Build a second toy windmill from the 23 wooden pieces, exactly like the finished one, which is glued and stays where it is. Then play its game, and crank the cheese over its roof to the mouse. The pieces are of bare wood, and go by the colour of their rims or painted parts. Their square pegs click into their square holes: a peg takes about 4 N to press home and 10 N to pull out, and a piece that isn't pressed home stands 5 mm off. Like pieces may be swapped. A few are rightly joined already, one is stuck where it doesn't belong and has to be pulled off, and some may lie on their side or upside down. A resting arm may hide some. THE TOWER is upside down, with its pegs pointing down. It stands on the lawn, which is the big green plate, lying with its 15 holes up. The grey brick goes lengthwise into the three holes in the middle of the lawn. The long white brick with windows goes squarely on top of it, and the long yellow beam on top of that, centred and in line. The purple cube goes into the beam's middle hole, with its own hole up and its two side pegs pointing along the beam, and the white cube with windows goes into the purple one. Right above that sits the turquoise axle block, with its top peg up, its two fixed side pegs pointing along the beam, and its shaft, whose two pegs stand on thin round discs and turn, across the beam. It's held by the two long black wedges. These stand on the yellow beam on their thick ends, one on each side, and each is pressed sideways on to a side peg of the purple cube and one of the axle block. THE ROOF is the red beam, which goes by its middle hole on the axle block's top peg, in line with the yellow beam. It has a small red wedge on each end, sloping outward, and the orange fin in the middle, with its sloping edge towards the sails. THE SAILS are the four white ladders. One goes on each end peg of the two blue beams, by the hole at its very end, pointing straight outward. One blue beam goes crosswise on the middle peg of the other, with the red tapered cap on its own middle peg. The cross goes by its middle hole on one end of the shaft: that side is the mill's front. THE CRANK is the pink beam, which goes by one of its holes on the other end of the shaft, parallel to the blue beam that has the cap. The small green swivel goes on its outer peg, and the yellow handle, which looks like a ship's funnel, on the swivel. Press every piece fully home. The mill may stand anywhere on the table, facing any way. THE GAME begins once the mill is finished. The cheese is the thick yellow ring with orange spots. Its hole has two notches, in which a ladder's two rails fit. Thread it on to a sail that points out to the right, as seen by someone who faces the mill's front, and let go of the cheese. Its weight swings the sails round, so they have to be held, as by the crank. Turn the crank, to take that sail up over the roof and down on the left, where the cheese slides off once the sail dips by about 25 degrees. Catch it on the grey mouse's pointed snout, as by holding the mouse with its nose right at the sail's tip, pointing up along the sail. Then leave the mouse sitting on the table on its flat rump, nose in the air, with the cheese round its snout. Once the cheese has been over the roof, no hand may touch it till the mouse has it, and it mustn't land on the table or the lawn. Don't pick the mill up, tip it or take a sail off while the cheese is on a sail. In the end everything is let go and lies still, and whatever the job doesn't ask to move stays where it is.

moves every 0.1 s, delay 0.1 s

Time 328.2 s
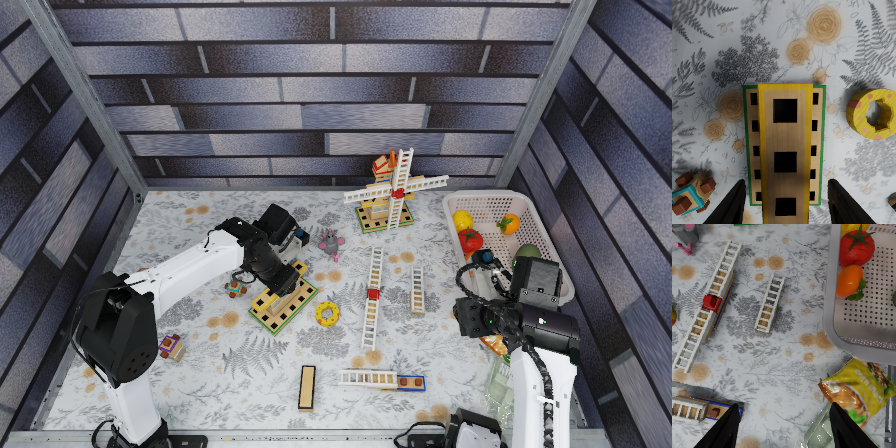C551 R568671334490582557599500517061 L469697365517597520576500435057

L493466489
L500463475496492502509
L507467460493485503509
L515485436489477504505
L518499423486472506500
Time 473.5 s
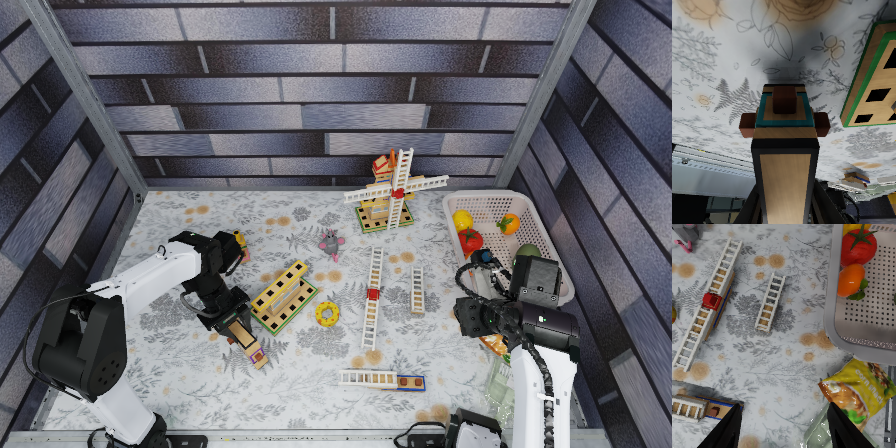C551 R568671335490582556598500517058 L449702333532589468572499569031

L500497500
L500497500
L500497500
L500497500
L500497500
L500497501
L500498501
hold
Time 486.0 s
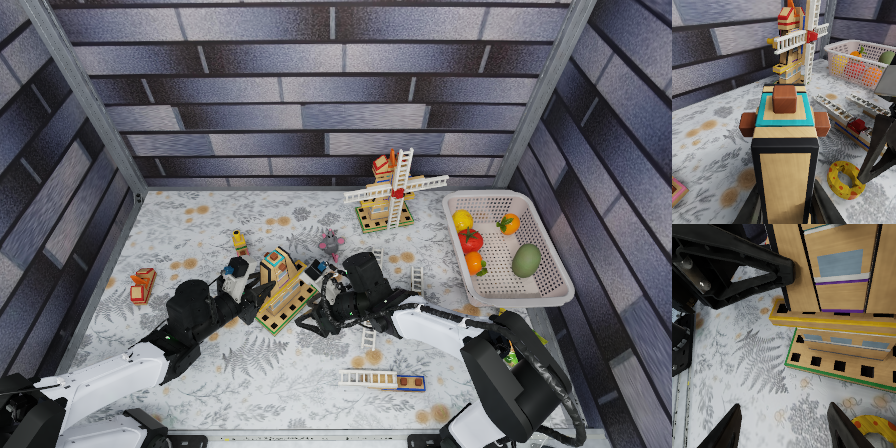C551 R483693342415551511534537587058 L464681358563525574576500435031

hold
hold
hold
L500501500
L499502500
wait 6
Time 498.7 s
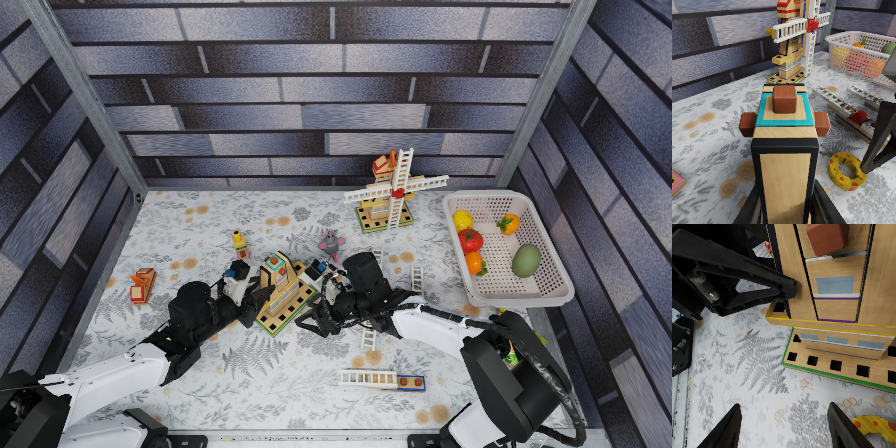C551 R483693342415551511534537587058 L463684358562527573576500435031

L500503500
L500502499500500499527
L500502499500500499527
L500502499500500499524
L500504499
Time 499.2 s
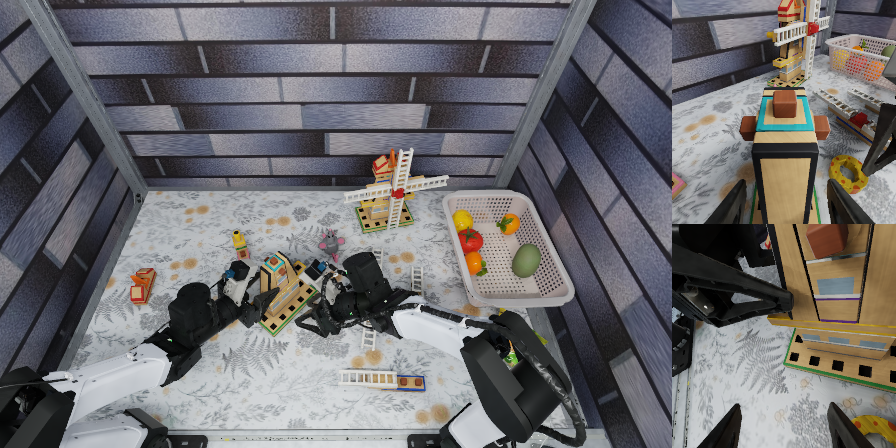C551 R483693342415551511534537587058 L464684358562525574576501435057

L500505499
L500506498
L500507498
L500507498
L500507498
L500507498
L500507498
L500507498
L500507498
L500507498
L500507498
L500507498
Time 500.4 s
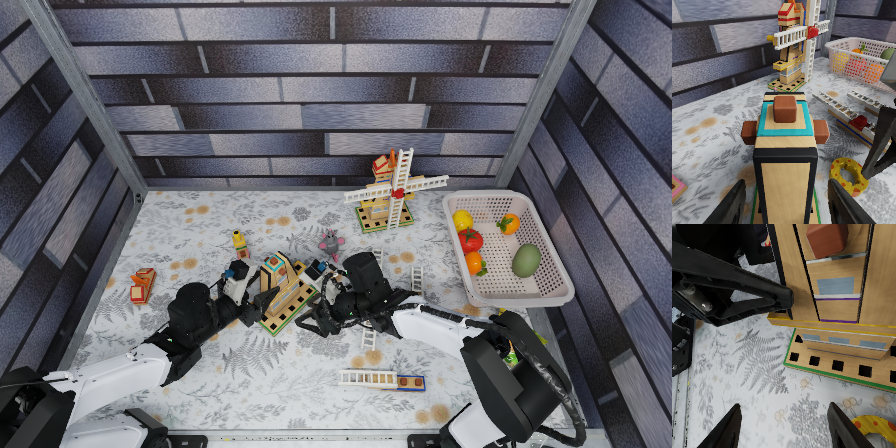C551 R483693342415551511534537587058 L464684358563525574576501435057

L500506498
L500504499
L500504499
L500504499
L500503498
L500503498
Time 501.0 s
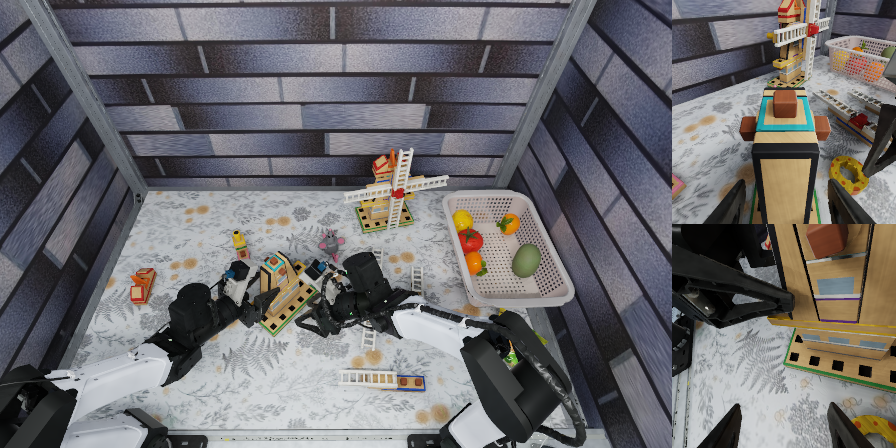C551 R483693342415551511534537587058 L464684358563525574576500435057

L500503498
L500503498
L500503498
L500503498
L500503498
R500500500500502499500 L497502495
R500500500500504497500 L494500493
R501500501500511494500 L488496485
R502500502499517491500 L482493479
R524493502499526486500 L475496478497499502500
R547488502498533483500 L470503482493497503500
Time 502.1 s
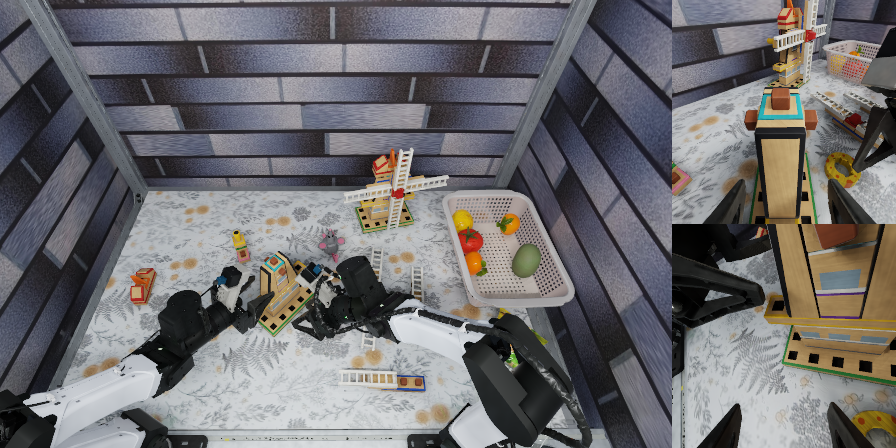C551 R482694341421558519545534583058 L459680353562521575577501436057

R575483501498535482500 L459515491485493506509
R593487497496533481500 L450527497479490508509
R604496492493530481500 L441532503475488509505
R608501490491528480500 L440527506476489508500
R602502485490523482500 L439522507477490507500
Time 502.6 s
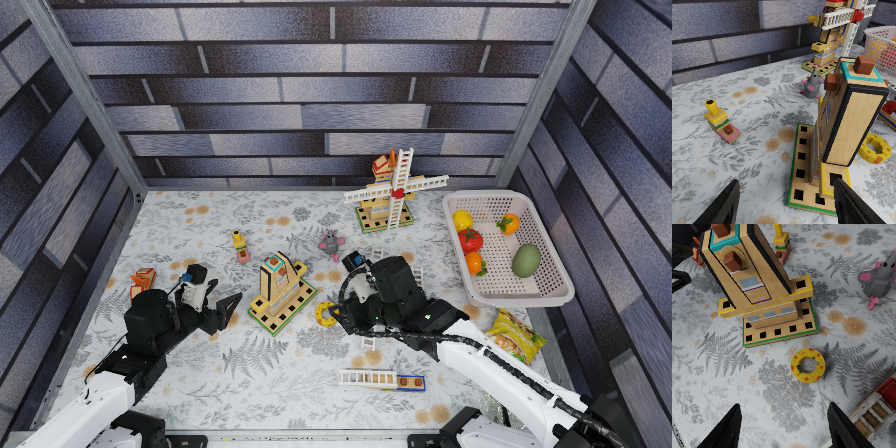C551 R513680342443566549577523559058 L436684355544539581589495454066

R594500481491518483500 L439523507478492506500
R583494482493514486500 L436523507478492506500
R573490481494511488500 L432522508478492506500
R562491480494508490500 L430520509478491506500
R554491480495506491500 L429519510478490506500
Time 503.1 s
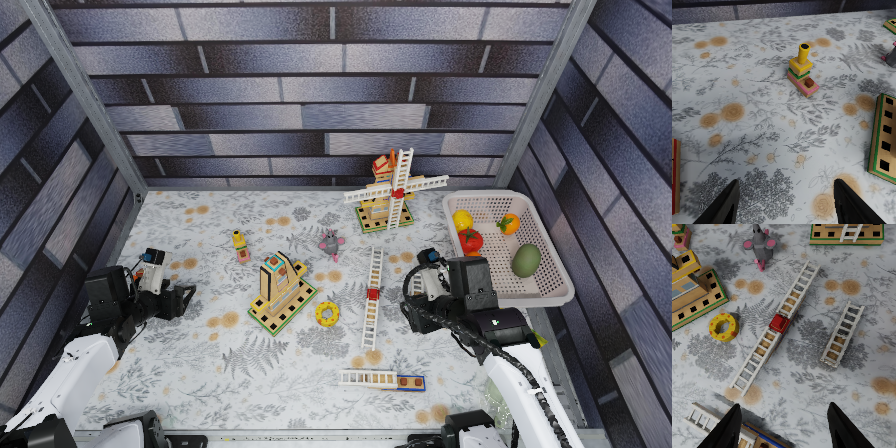C551 R548676340471577557594512532058 L404693361522564574597492478066

R544492482495504493500 L432518509478489506500
R538491484496504494500 L433518508477487507500
R531492486497504494500 L445517505477487507500
R528493488497505494500 L456517502477486507500
R517496490497504495500 L474517498482490505500
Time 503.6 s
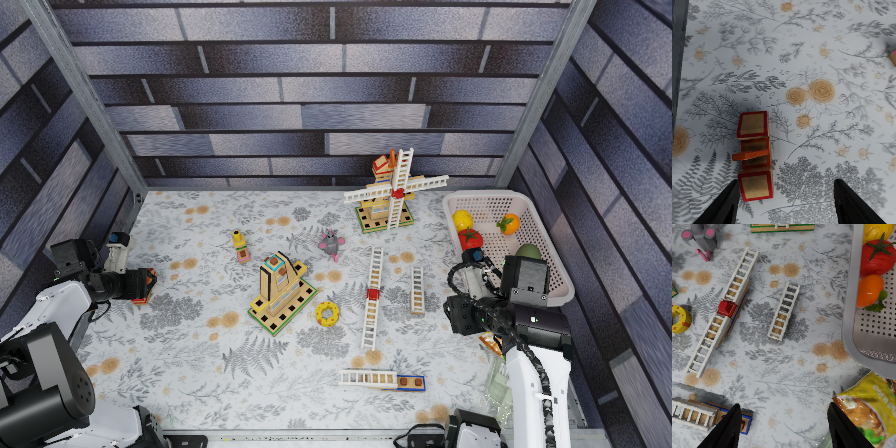C551 R566672336486580558598503520058 L379700369504581558600497498066

R510498493498503496500 L486517496487493503500
R504500494498502497500 L495516495491496501500
R503500495498502498500 L499512499494498500500
R502500496 L500508499496499499500
R502500496 L500504500
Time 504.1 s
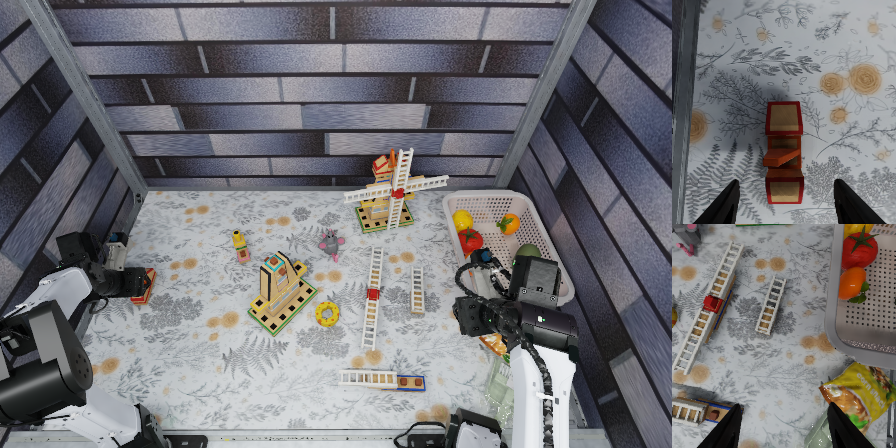C551 R568672335489581557598501518058 L376705368498587549600500503066

R501499497
R501498497
R501498497
R501498497
R501499497
R501499497
R501499497
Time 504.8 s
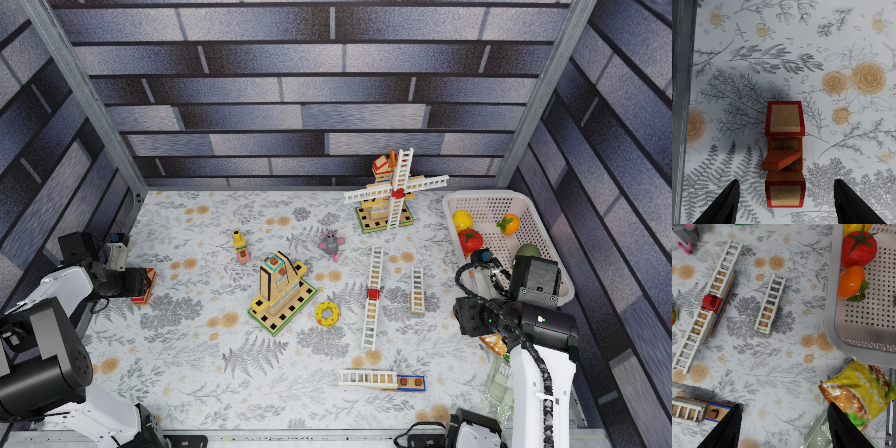C551 R568672335490582557598500517058 L375705369498587549600500504066

R501499497 L501500498
R501499498 L501501497
R501499498 L501501498
R501499498
R501498498
